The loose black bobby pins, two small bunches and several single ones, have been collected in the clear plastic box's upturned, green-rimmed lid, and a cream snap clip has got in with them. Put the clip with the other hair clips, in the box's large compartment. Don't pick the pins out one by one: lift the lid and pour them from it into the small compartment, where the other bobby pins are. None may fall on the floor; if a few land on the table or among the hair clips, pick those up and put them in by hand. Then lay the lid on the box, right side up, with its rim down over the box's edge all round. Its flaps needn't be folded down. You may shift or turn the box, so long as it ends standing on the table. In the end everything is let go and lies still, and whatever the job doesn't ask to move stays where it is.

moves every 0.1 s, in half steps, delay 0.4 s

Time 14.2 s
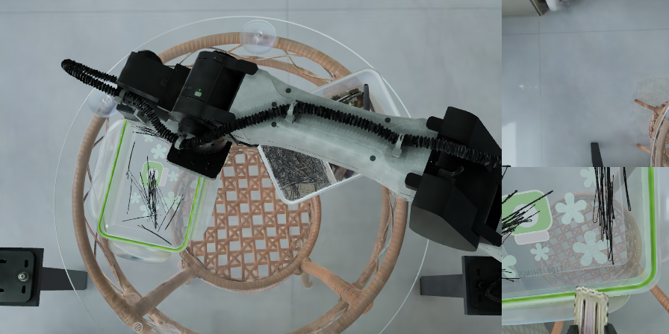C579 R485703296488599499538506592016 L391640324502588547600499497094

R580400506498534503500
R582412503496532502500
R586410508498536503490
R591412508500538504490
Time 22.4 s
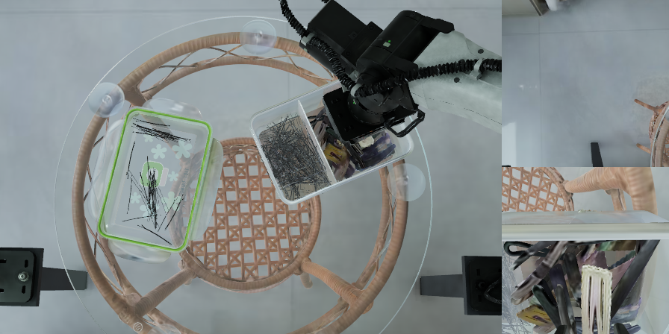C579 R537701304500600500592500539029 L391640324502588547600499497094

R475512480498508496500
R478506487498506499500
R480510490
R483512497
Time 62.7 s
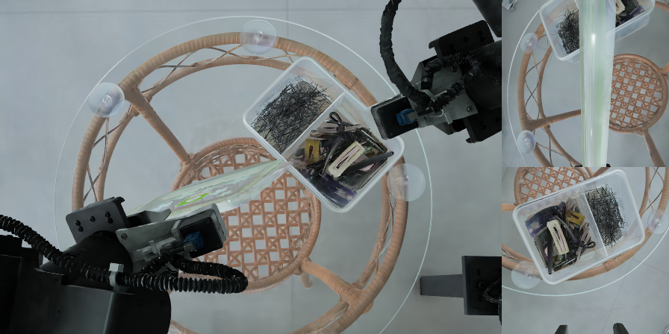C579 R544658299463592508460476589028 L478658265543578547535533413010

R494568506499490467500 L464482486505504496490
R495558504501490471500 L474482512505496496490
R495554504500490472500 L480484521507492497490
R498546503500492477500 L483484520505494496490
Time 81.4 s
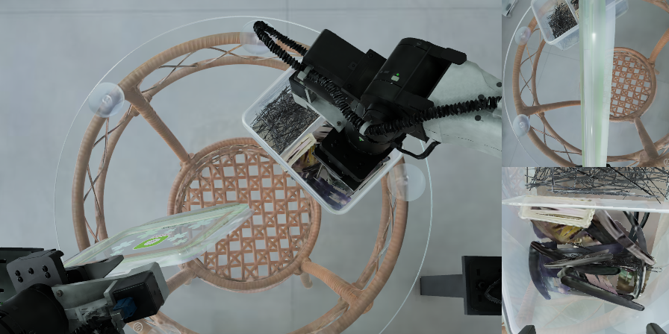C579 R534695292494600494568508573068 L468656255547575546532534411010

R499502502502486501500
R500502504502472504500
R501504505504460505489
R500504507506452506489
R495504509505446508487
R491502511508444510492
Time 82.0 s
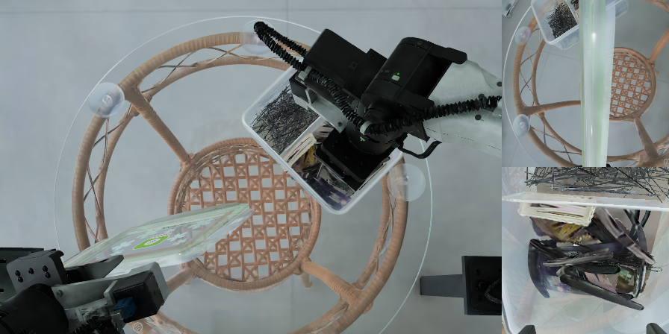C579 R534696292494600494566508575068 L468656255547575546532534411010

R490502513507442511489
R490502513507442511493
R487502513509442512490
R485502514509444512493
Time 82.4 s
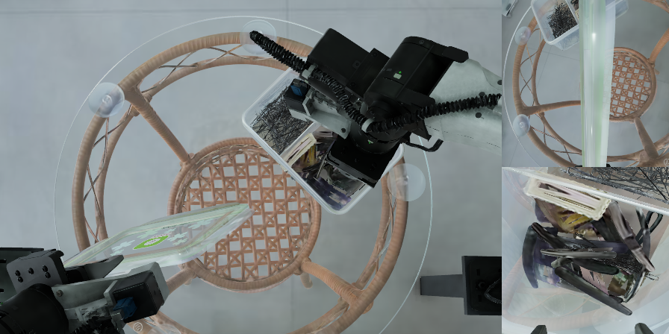C579 R536697292495600493548509587052 L468656255547575546532534411010

R485502514509442512489
R485502514508442514492
R486504515508442514489
R486504515508442514492
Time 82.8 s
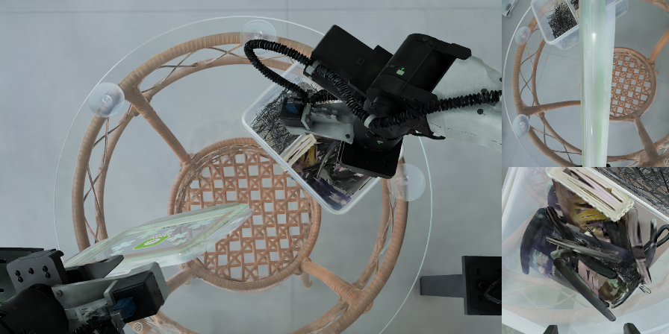C579 R537697293496600492523509597039 L468656255547575546532534411010

R485504514508442514489
R483502513508440514492
R486504512508440514490
R486504512508442514494
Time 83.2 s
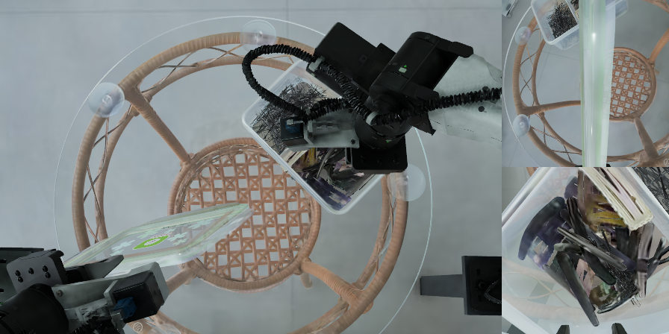C579 R537698294495600492495508600025 L468656255547575546532534411010

R486508512508444514495
R486510512506446513500
R484524511505458510495
R482534510504472509500
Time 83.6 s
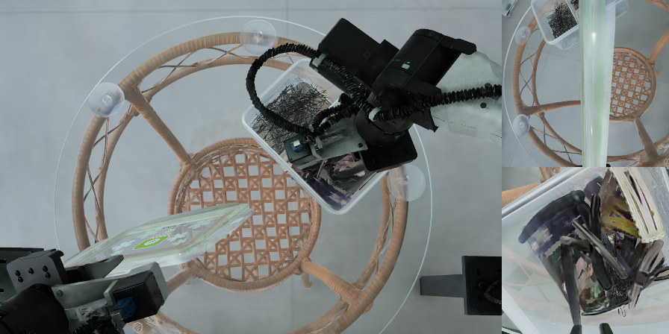C579 R537698295493599492468506595010 L468656255547575546532534411010

R483542509503484507500
R483534509501490505500
R483534509501494505500
R483536509
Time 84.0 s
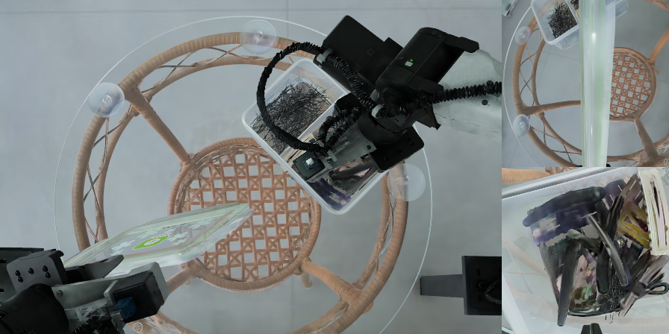C579 R537700295492599492447502585000 L468656255547575546532534411010

R485540505
R484538507
R484536507
R487536506
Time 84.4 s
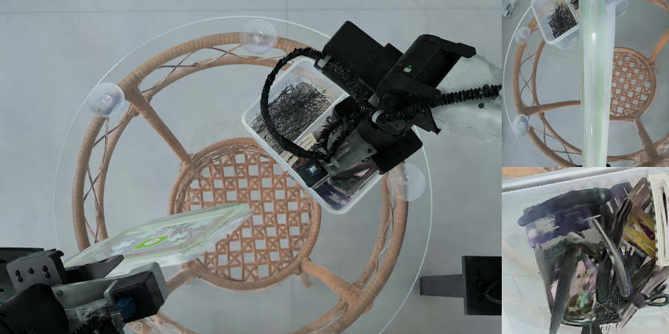C579 R537702296490599493442500582000 L468656255547575546532534411010

R488534504
R488530504
R487524506
R488522504
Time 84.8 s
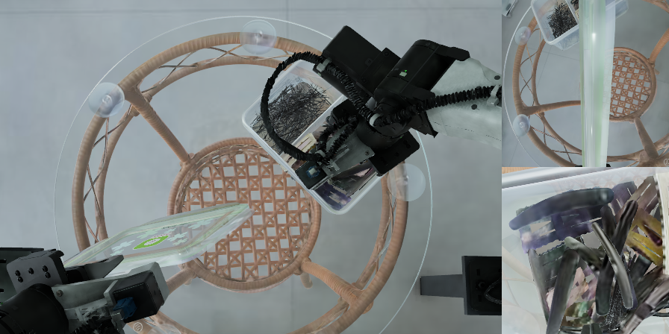C579 R536705296490599493442500581000 L468656255547575546532534411010

R488522504
R489522503
R492518502
R493508503
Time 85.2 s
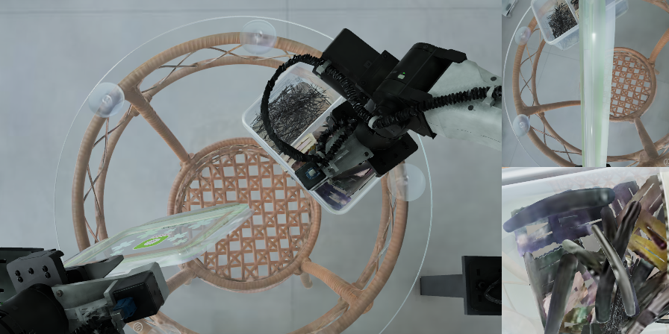C579 R536707296490599493442499581000 L468656255547575546532534411010

R493508503
R495508501
R496508500
R495508501
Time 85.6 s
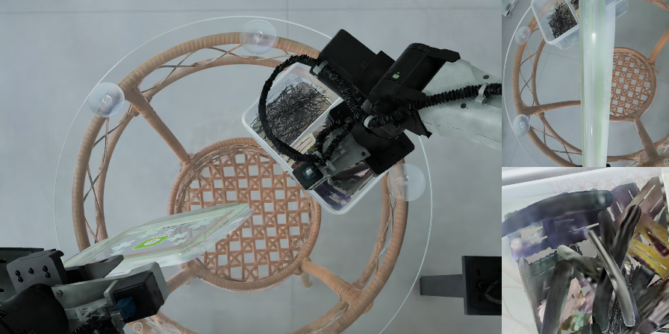C579 R536708296490599493442500581000 L468656255547575546532534411010

R499506497
R501506494
R506506490
R508506486
R512506484
R514506480
R513506482
R513506482
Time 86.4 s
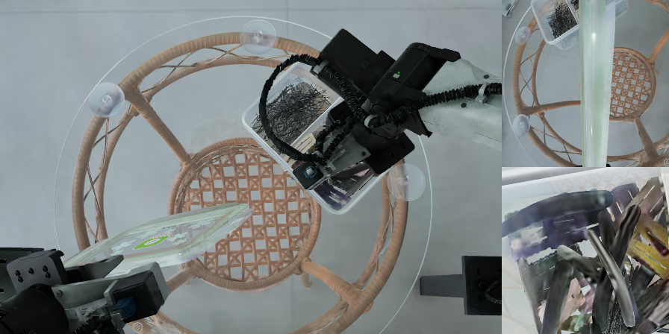C579 R536708296489599493442500581000 L468656255547575546532534411010

R512492484496502495500
R514478485496502495500
R509468494500504488514
R504456505504506481510
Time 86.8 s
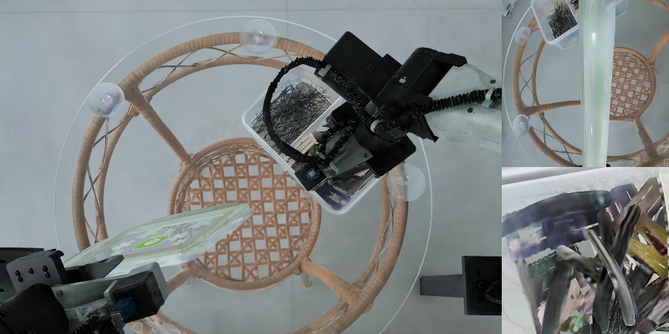C579 R536708296487599494442497581000 L468656255547575546532534411010

R499452518509508477515
R495456527515510474506
R510472515510510476500
R519482504508508479500
R522484499505506484500
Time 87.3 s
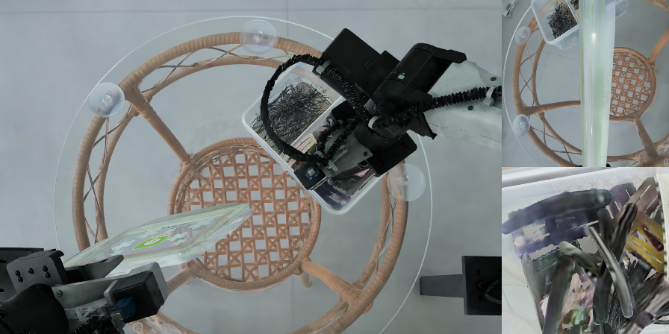C579 R535706297489599495442498581013 L468656255547575546532534411010

R515484498503506488500
R513484498503504490500
R510482499503504490500
R507484500504504493500
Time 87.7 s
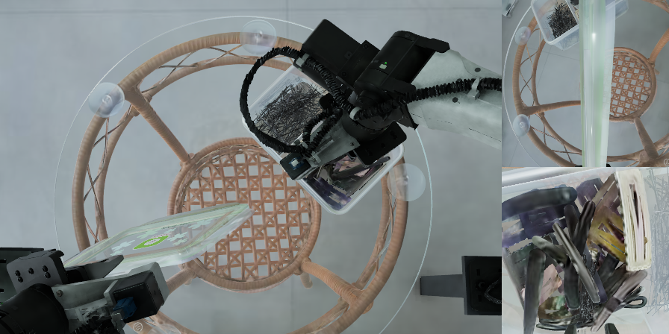C579 R534703300495600499444498583018 L468656255547575546532534411010

R504488500
R505494499
R503496499
R497496501
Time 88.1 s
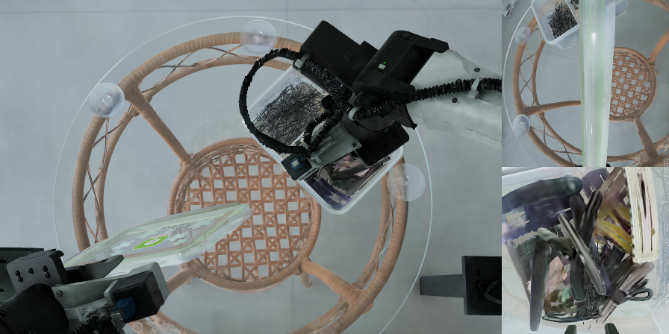C579 R535702300499600499444500583018 L468656255547575546532534411010

R497496501
R497496501
R497496501
R497496501
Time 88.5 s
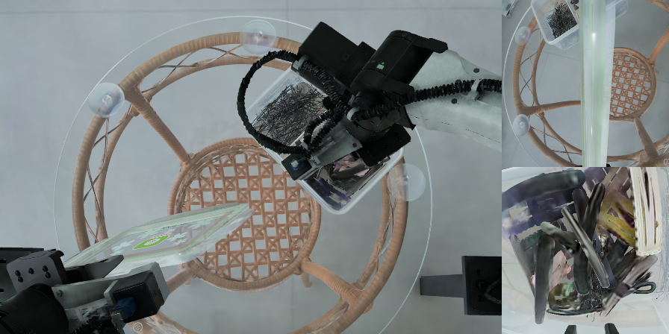C579 R536702299501600500446501584018 L468656255547575546532534411010

R497496501
R497496501
R497496501
R497496501
R497496501
R497496501
R497496501
R497496501
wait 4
R488502493500486500500
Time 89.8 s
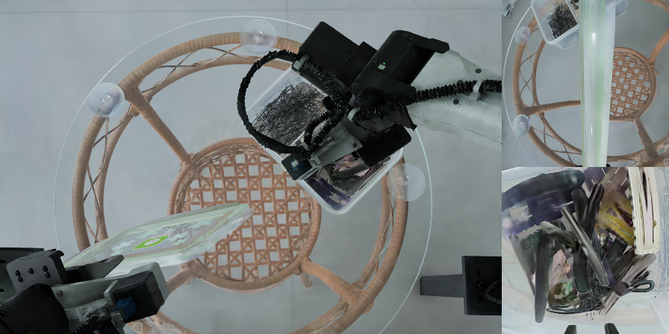C579 R536701299501600500446500584018 L468656255547575546532534411010

R478504487500472500500
R467504480500458500500
R464508478500450500500
R467514480499448497500
R474522482498452496500
R479526488496460495500
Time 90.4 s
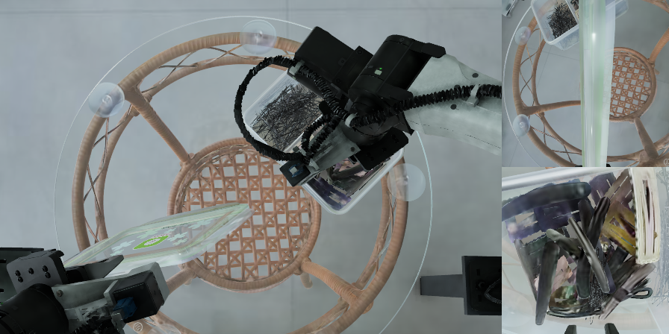C579 R534701298500600501440499580018 L468656255547575546532534411010

R486536492497472493500
R490540494497480493500
R491542495497484493500
R496544500496490495500
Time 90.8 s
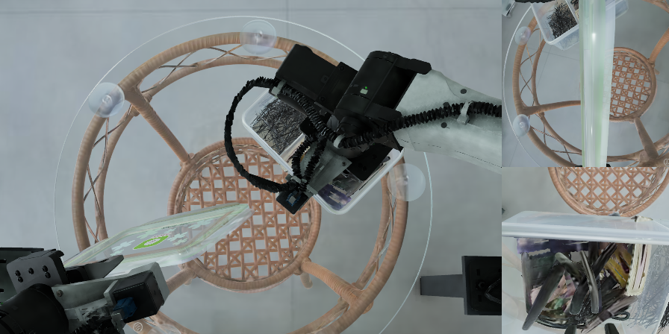C579 R528699294498600503423496564018 L468656255547575546532534411010

R499548502497494493500
R502548501495496492500
R505546499495496492500
R509544496494496491500
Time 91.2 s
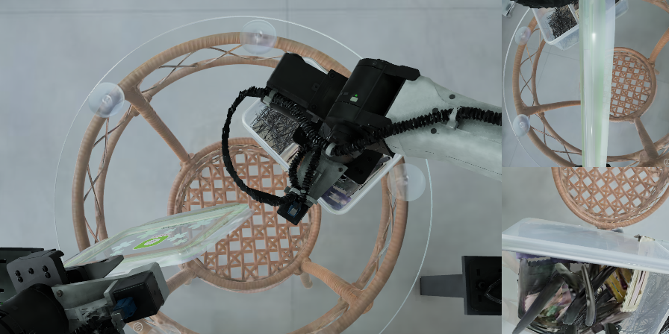C579 R526700293498600503418497556018 L468656255547575546532534411010

R509540496495496492500
R512540496494498491500
R512540496494498491500
R513540494494498491500
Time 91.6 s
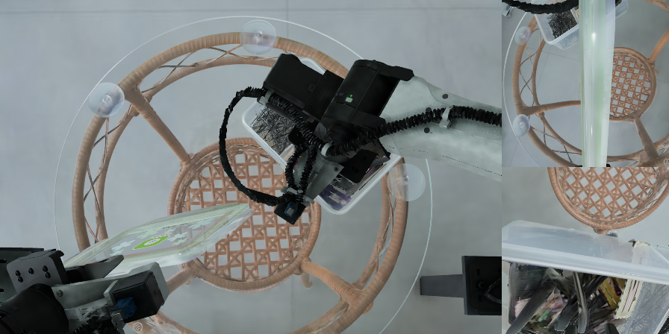C579 R525702294497600503417495555018 L468656255547575546532534411010

R513534494494498491500
R508522495496498495500
R500508500
R500504500
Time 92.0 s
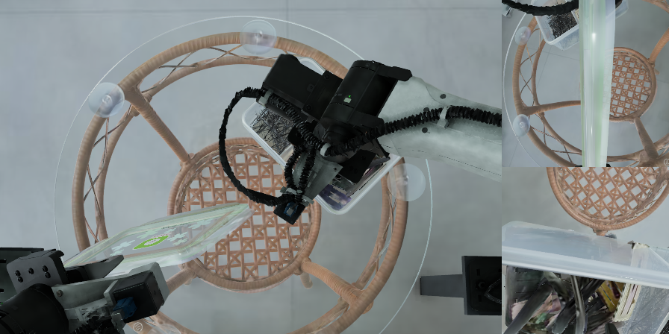C579 R525703294497600503416496555018 L468656255547575546532534411010

R500504500
R498504499
R499504497
R498504499
